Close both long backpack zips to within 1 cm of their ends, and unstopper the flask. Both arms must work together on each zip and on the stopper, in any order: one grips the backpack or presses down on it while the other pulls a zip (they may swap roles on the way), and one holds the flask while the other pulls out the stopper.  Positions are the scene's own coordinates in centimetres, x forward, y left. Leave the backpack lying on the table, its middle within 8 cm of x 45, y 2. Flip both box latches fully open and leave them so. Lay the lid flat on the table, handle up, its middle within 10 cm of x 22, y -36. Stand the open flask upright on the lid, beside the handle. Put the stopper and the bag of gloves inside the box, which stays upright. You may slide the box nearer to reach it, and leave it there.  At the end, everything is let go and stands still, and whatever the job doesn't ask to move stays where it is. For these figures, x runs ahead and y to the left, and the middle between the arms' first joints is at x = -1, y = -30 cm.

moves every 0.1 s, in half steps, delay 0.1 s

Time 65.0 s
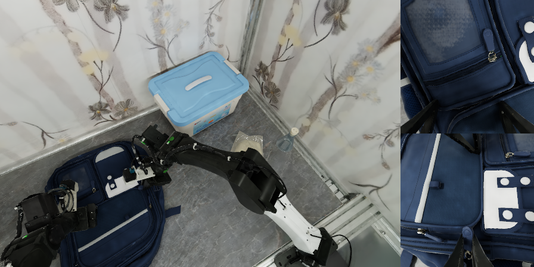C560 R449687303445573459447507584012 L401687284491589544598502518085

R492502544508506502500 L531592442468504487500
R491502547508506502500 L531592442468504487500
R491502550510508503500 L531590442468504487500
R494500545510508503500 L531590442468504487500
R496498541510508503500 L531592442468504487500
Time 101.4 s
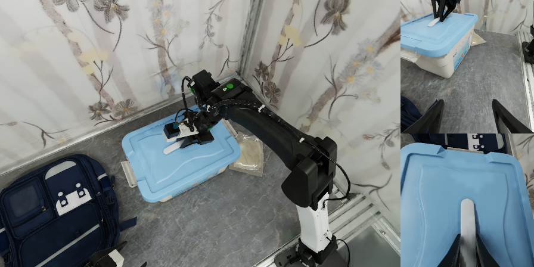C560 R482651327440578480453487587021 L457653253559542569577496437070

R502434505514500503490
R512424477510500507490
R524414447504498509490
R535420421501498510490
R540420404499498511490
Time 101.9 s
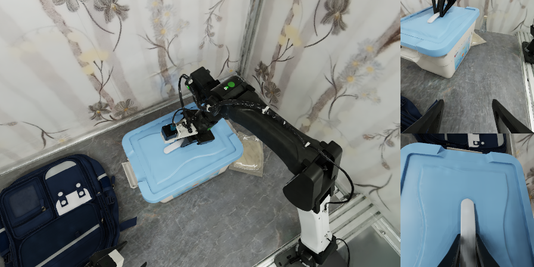C560 R483646325444582485452483586021 L457653253559542569577496437070

R539432407499500511490
R531444417496502512490
R526458423494502511490
R524462426494502511490
R523458424496502512490
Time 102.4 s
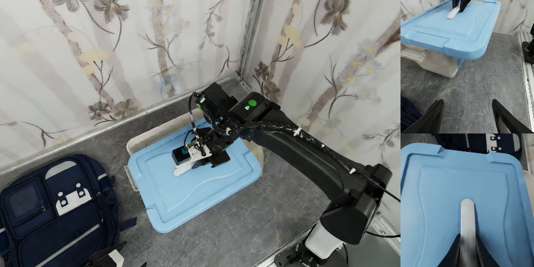C560 R492642306447583482451488586021 L457653253559542569577496437070

R524454422495502513490
R524454422495504513490
R524456422495504513490
R524460422493504512490
R524462422493504512490
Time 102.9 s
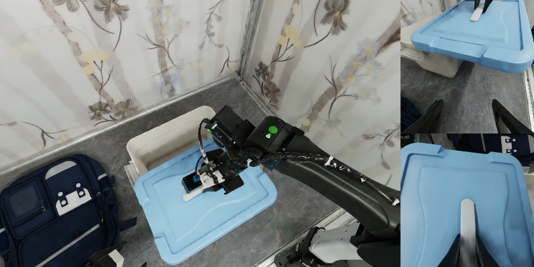C560 R499640289449583479450491586021 L457653253559542569577496437070

R521468423493504512490
R522474421493504512490
R519476426493504512490
R512502443495506513490
R503524461497506514490
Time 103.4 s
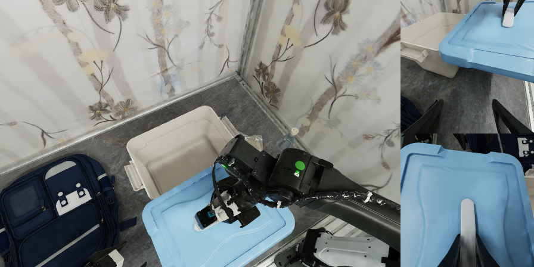C560 R507641272450583477449494586021 L457653253559542569577496437070

R497538476498506512490
R484542491497506514490
R474540502496504516490
R470544509495504518490
R469546511494502520490
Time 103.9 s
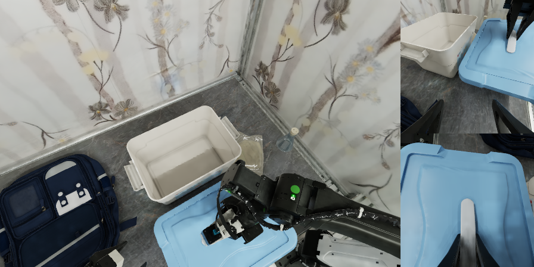C560 R511657266454585476451499587021 L457653253559542569577496437070

R467550510492502519490
R466550509491500518490
R463550510489500517490
R461550509488500518490
R462544507489500521490
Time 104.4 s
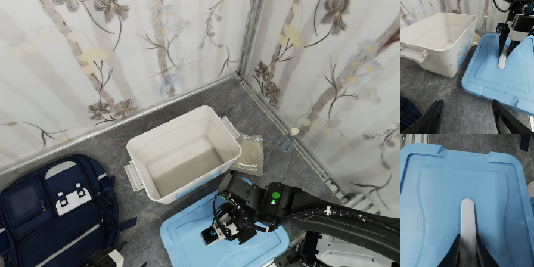C560 R512674266456586474452502588021 L457653253559542569577496437070

R463542505490498522490
R462532507492498523490
R462524507494498524490
R469514506494500520490
R475512505494500515490
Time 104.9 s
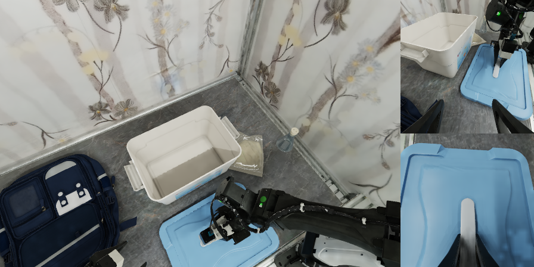C560 R510687266454584472452503588020 L457653253559542569577496437070

R478508504492500514490
R480510503493500512490
R486510501493500510490
R488502501492500507490
R489502499492500507490
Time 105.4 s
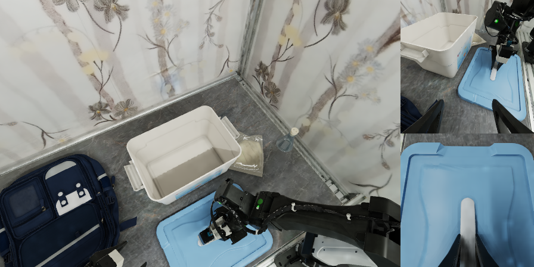C560 R508692267451583473452500588020 L457653253559542569577496437070

R492506498490500506490
R494510499491500504490
R494514499491500504490
R495514497491500504490
R499514497492500502490
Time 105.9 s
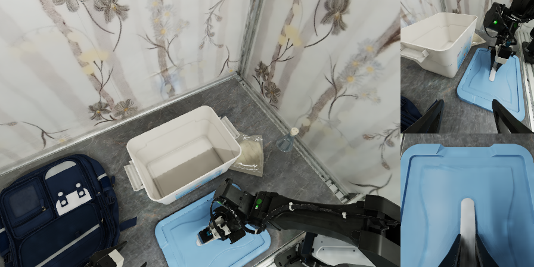C560 R507692267449581472452500588020 L457653253559542569577496437070

R501514498493500501490
R504514497494500499490
R504514497494500499490
R504514500494500499490
R504514500494500499490
R504514500494500499490
R505514498494500499521
R505514498494500499521
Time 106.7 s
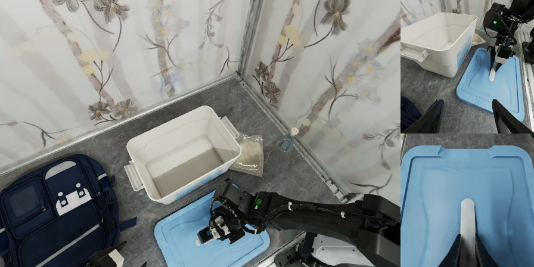C560 R506692267448581472452500588021 L457653253559542569577496437070

R505512498494500499518
R505510498493500496500
R510480499496502495500
R509450500496504495500
R520434518496520498500
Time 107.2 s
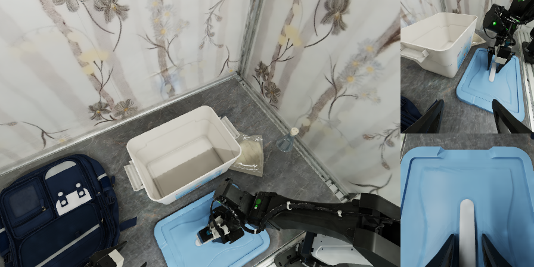C560 R507692267448580471452501588039 L457653253559542569577496437070

R520424535498534504500
R528432554499548506500
R537448558496554503500
R547464560496556500500
R551472561496556500500
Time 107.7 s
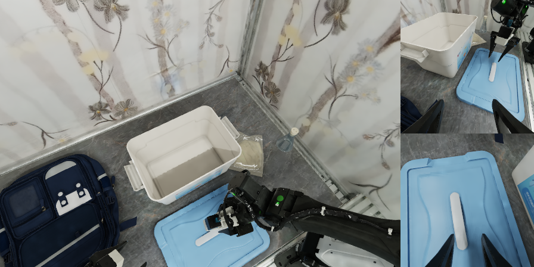C560 R512681274441579485472498596039 L457653253559542569577496437070

R554476565496556503500
R555476566496556503500
R555478566498556504515
R555476566497554505515
R555478566499554506508
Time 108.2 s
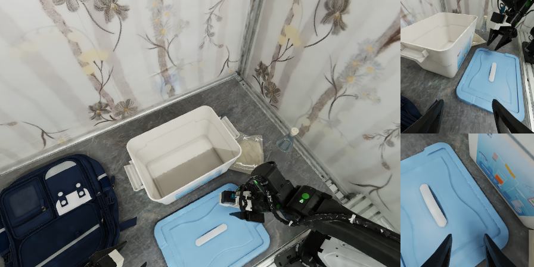C560 R524678287439579507508497600050 L457653253559542569577496437070

R557478567499554506500
R556478564501552507500
R558476565501552507500
R560476566503554506500
R560474566503554506500
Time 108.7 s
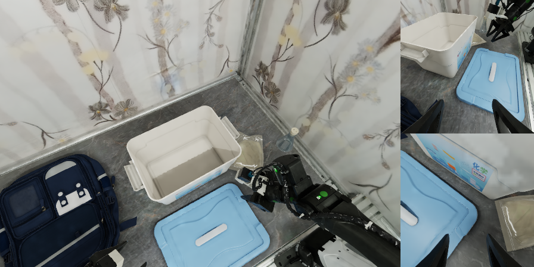C560 R536676300444578529542497591054 L457653253559542569577496437070

R562474565505554507500
R563472568505554507500
R564468571509554509500
R564464575510554510500
R566460581512554511500
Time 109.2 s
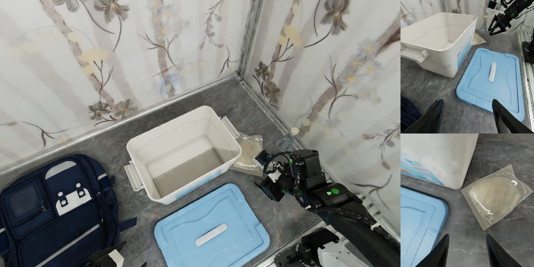C560 R550675311457578545570497571054 L457653253559542569577496437070

R567456582513554509500
R568450584516554509500
R568442589520554509500
R547444573520540509500
R550444572520540509500
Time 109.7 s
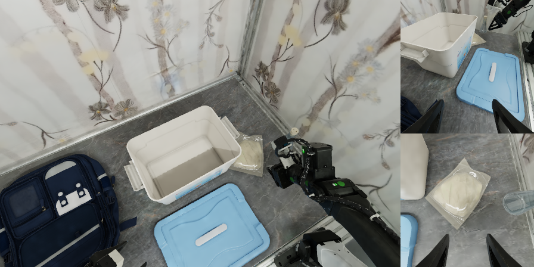C560 R563675321474578557590498544054 L457653253559542569577496437070

R555442575520544509500
R549444569519536508500
R548444567520536506500
R546444563520534506500
R548446562520534506500
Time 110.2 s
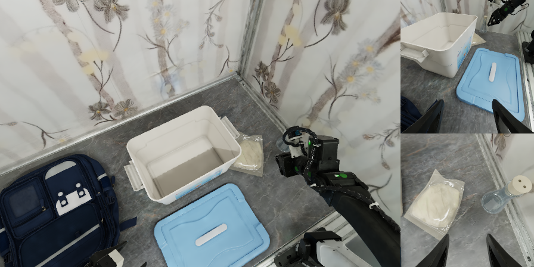C560 R572673328486577562597499524054 L457653253559542569577496437070

R542446557520530506500
R536448551520526504500
R531448548520522504500
R529448547519520503500
R528448545519518503500
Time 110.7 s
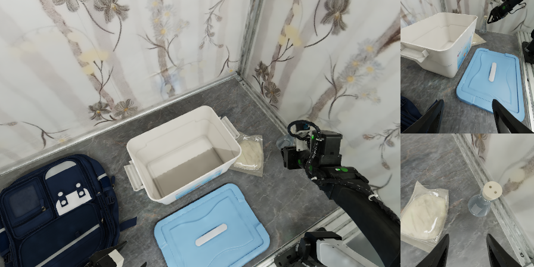C560 R578672332495576565600499509054 L457653253559542569577496437070

R525448543519516503500
R526450541519516503500
R526452541519516503500
R522452539519514503500
R517452536517510502500
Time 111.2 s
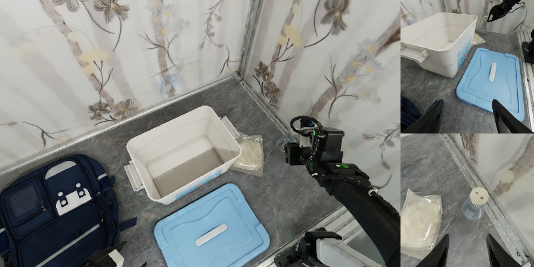C560 R581672335499575566600499502054 L457653253559542569577496437070

R512452533517508502500
R511454531517506502500
R510456528517506502500
R510456528517504502500
R509460525515504501500
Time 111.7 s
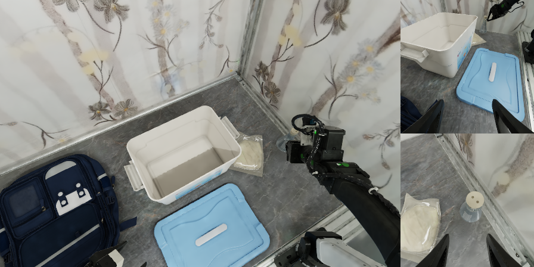C560 R582670336501574568600500500054 L457653253559542569577496437070

R504472518511502501500
R501486507
R499496502
hold
hold
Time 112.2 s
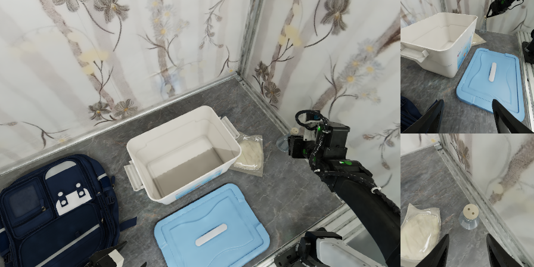C560 R583666339501570572600500498054 L457653253559542569577496437070

R502508508
R505518516
R505532528
R504542534
R502534526
R499528527
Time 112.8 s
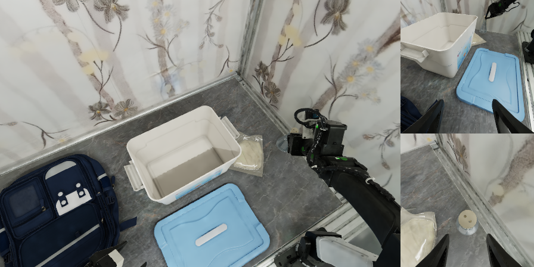C560 R584670343502570571600500496054 L457653253559542569577496437070

R497524526
R498528524
R499524520
R498518517
R496514516
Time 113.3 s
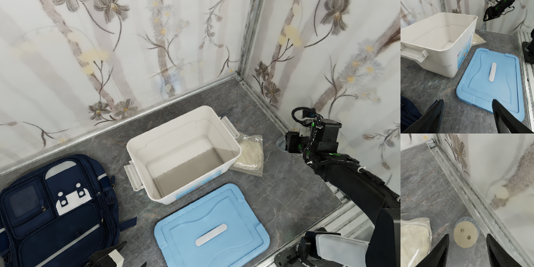C560 R585674347503570571600500496054 L457653253559542569577496437070

R496516516
R496516516
R495516513
R496516512
R495512509498496499495
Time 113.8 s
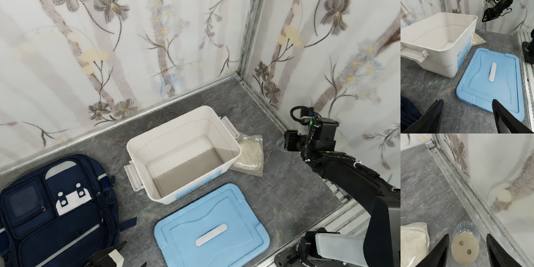C560 R585676350503569572600500496054 L457653253559542569577496437070

R494510506498496499495
R495508502498496499490
R496510500497496501490
R494512499496496500490
R494512499496496500490
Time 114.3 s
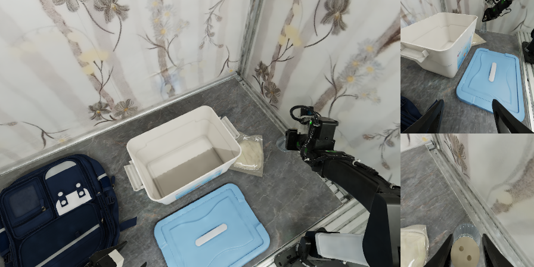C560 R585676351502569572600501496040 L457653253559542569577496437070

R496510498498496499490
R496508498498496499490
R496504498498498499490
R499504497498498499490
R499506497498500499495
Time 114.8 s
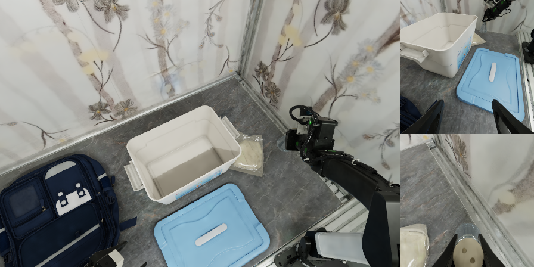C560 R585677351502569572600501497029 L457653253559542569577496437070

R499504497498500499495
R499504497498500499495
R499504497498500499505
R499504497
R502504496
R502504496
R502504496
R499504497
R499504497
R499504497
R501504498
R501504498
R499504497
R499504497
R499504497
R501504498
R501504498
R501504498
R499504497
R499504497
R501504498
R501504498
R501504498
R499504497
R499504497
R500504496
R502488496 L512512511503508495500
R502472496 L523522524506516492500
R484450487499490502500 L539536537508526486500
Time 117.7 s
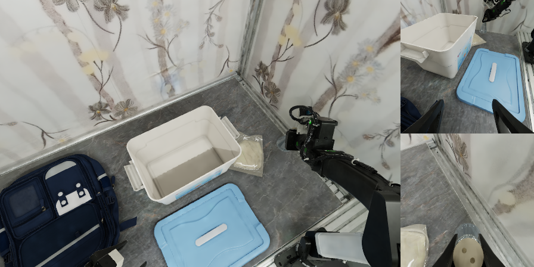C560 R585677351501569572600500498029 L457653254560541569576497436070

R469430477500482500500 L551542541511532483500
R448422465504472502500 L551534541516532483500
R431414468511464501500 L547522539520530484500
R427420475514464503500 L539512532521524486500
R424430473514462503500 L538512530521524486500
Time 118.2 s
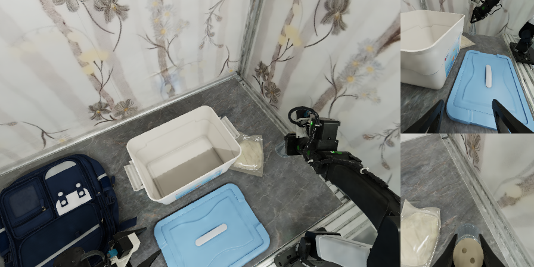C560 R579672344494574567600500510029 L466664262575534557563490423070

R423438466513462505500 L539514528519526485500
R422444463513462505500 L539516525517526484500
R419450456513462505500 L539514528517526484500
R417458451511462506500 L539508532521526486500
R420462450509464505500 L539508532521524486500
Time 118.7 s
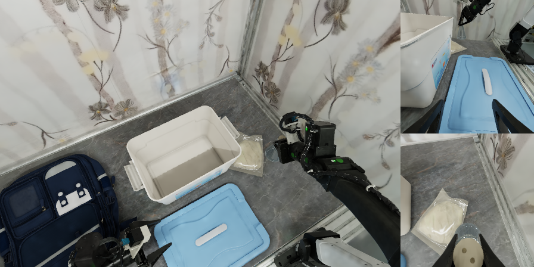C560 R565667336478573565595500532029 L473671267585524547550490414070

R422462451510464507500 L536510526518524487500
R423462449510464507500 L533510522518522487500
R425464450510466507500 L531508519516522488500
R422464447510464507500 L521502511512516491500
R422464447510464507500 L512496502507510495500
